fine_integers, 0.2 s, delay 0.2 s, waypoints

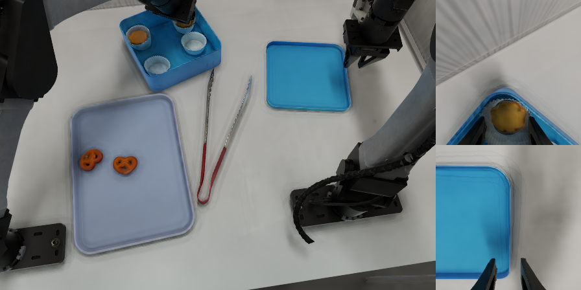R 284 -405 57, 0 1 -100, -19 -98 -1, 28. L 492 -52 46, 46 -27 -84, -50 -86 0, 48. Camera -100 -52 597, 40 -6 -92, -14 -99 0
28427,-40505,5717,-31186,3011,26,2811,49181,-5196,4570,27812,-7516,8057,4762

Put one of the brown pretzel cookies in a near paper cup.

28333,-40522,5763,-31250,3218,90,2850,48581,-4798,10193,27902,-7535,7960,4625
